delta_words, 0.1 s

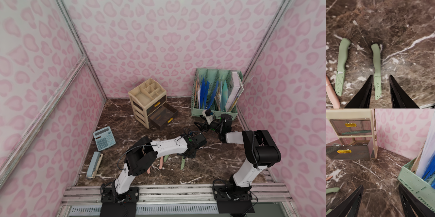R 234 766 536, -72 27 64, 67 2 74, 75. L 136 838 335, 9 97 24, 96 -2 -29, 37. Camera 884, -1 77 64, 100 1 0

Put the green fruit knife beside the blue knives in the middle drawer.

R right 0 tipaway 0 open 1 L left 6 down 29 away 1 tipnear 1 tipleft 2 open 1
